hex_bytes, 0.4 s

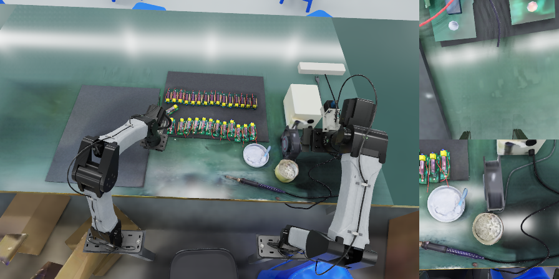R 350 666 374, 2 87 49, 100 0 -4, 92. L -201 949 497, 1 99 17, 98 2 -19, 33. Camera 981, 2 87 49, 100 -2 0

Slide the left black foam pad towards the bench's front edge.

8008008008008008000007D58038D37FA81380DA23
